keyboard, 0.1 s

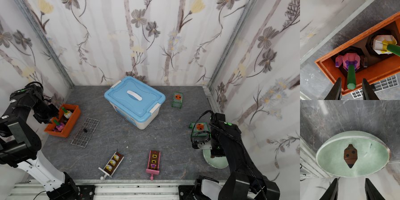R 352 699 232, 34 94 -5, 15 0 99, 43. L -556 674 402, -12 99 10, 63 -1 78, 34. Camera 803, 0 77 63, 100 -1 0

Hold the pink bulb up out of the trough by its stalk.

L> x10
